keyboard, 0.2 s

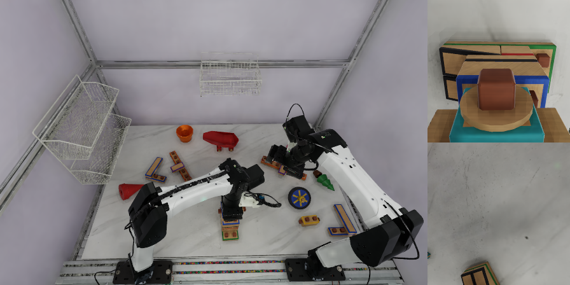R 240 640 427, -20 93 30, 87 31 -38, 87. L 61 740 301, -1 100 1, 9 1 -100, 63. Camera 878, 0 76 65, 100 0 0

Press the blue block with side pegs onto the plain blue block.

R> x1 L> r1 x41
